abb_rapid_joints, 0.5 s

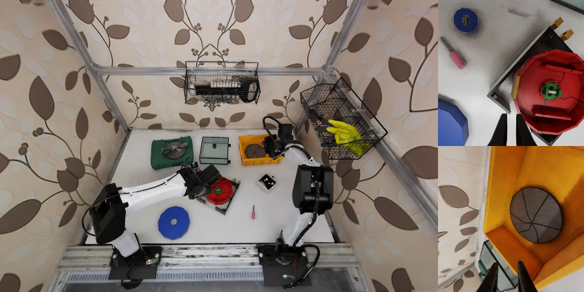R joints -5 106 78 -22 -20 69, 492 -283 134, 63 30 -72, -66 -29 -70, 23. L joints -56 97 73 -52 -18 -67, 245 39 115, 37 -2 -93, 23 -97 11, 11. Camera -121 -35 885, 63 -1 -78, -1 -100 0
T_ROB_R: MoveAbsJ [-4.5,105.9,78.2,-21.6,-19.8,69.4], vmax, fine, tool0;
T_ROB_R: g_MoveTo 23.4;
T_ROB_L: MoveAbsJ [-56.0,96.7,72.8,-51.8,-17.8,-67.0], vmax, fine, tool0;
T_ROB_L: g_MoveTo 10.9;

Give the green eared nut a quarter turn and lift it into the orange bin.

T_ROB_R: MoveAbsJ [0.7,100.3,78.5,-34.6,-17.6,59.6], vmax, fine, tool0;
T_ROB_R: g_MoveTo 33.0;
T_ROB_L: MoveAbsJ [-59.3,90.4,66.5,-44.1,-23.1,-49.8], vmax, fine, tool0;
T_ROB_L: g_MoveTo 23.8;
